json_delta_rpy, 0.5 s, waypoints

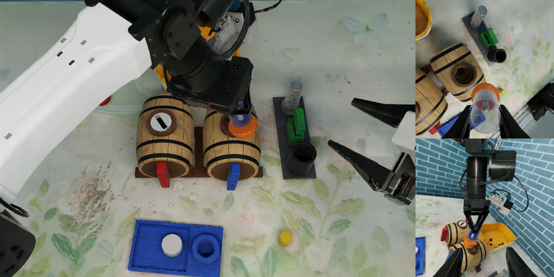R 249 -156 303, 55 84 -4, 78 -49 39, 51. L 336 -31 212, 8 -45 -89, -46 -81 37, 33. Camera 11 4 730, 46 0 -89, 0 -100 0

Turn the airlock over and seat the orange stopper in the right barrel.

{"right": {"position": {"x": -0.2, "y": 0.0, "z": -2.7}, "rotation": {"roll": 0.0, "pitch": 0.4, "yaw": 0.0}, "grip": 0.56}, "left": {"position": {"x": 12.9, "y": 1.5, "z": -15.6}, "rotation": {"roll": 15.4, "pitch": -16.5, "yaw": -17.3}, "grip": 0.00}}
